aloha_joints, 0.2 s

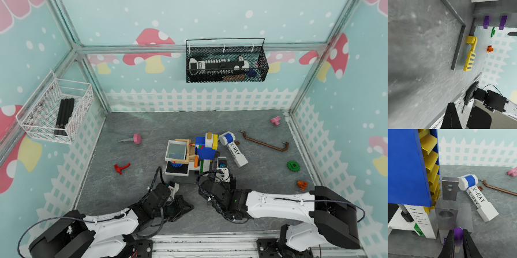R joints 67 84 44 -7 63 40, 263 -70 159, 94 -8 -34, -5 -100 8, 13. L joints -47 65 10 19 23 -75, 145 55 54, 22 -81 -55, 18 -52 83, 0. Camera -121 48 892, 63 -1 -77, -1 -100 0
[-0.816, 1.142, 0.168, 0.333, 0.409, -1.306, 0.00, 1.163, 1.472, 0.761, -0.126, 1.096, 0.705, 0.14]

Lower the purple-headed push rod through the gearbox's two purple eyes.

[-0.816, 1.142, 0.168, 0.333, 0.409, -1.306, 0.00, 1.169, 1.550, 0.735, 0.090, 1.192, 0.671, 0.00]
